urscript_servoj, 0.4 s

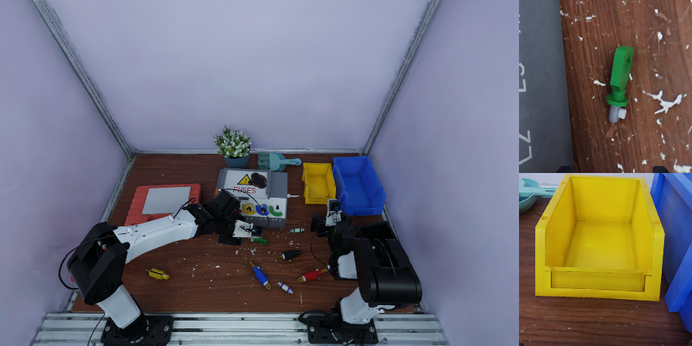R joints -1 91 12 61 -2 -2, 357 -312 76, 95 0 -31, 0 -100 3, 91. L joints -44 99 66 -28 11 57, 272 -3 85, 21 -46 -86, -94 16 -31, 45. Camera -117 -69 877, 64 1 -77, 0 -100 -1
servoj([-0.0229, 1.5833, 0.2009, 1.0668, -0.0262, -0.0431]) # right
rq_move(0) # right
servoj([-0.7721, 1.7271, 1.1448, -0.4971, 0.1860, 0.9961]) # left
rq_move(128) # left

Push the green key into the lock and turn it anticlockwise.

servoj([-0.7763, 1.7393, 1.1382, -0.4929, 0.2064, 1.0035]) # left
rq_move(129) # left
